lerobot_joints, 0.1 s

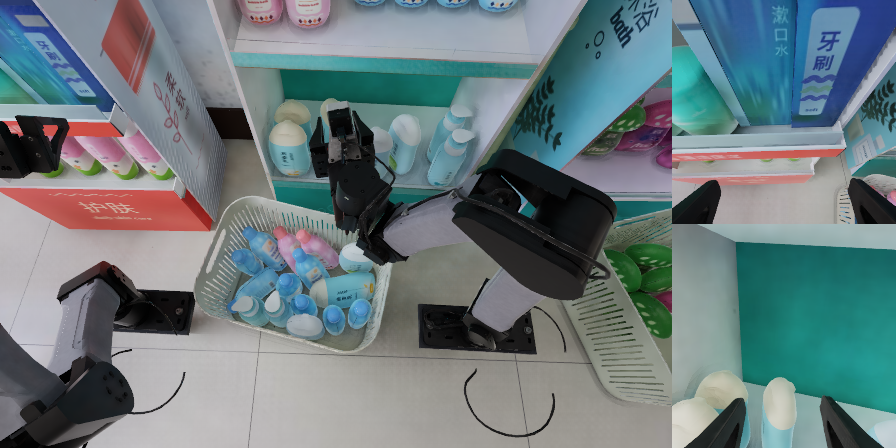R joints 58 98 32 70 47 -8, 313 -46 392, 98 18 3, 18 -98 8, 57. L joints 39 38 66 -66 32 23, 187 362 516, 85 1 -53, 1 -100 -1, 92. Camera -99 -64 905, 39 2 -92, 5 -100 0
{"right_j1.pos": 58.3, "right_j2.pos": 98.2, "right_j3.pos": 32.2, "right_j4.pos": 70.3, "right_j5.pos": 47.5, "right_j6.pos": -8.0, "right_grip.pos": 62, "left_j1.pos": 38.6, "left_j2.pos": 37.6, "left_j3.pos": 65.9, "left_j4.pos": -66.2, "left_j5.pos": 32.2, "left_j6.pos": 23.4, "left_grip.pos": 100}

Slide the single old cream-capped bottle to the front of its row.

{"right_j1.pos": 57.5, "right_j2.pos": 100.1, "right_j3.pos": 34.1, "right_j4.pos": 73.0, "right_j5.pos": 45.6, "right_j6.pos": -9.7, "right_grip.pos": 61, "left_j1.pos": 38.6, "left_j2.pos": 37.6, "left_j3.pos": 65.9, "left_j4.pos": -66.2, "left_j5.pos": 32.2, "left_j6.pos": 23.4, "left_grip.pos": 100}
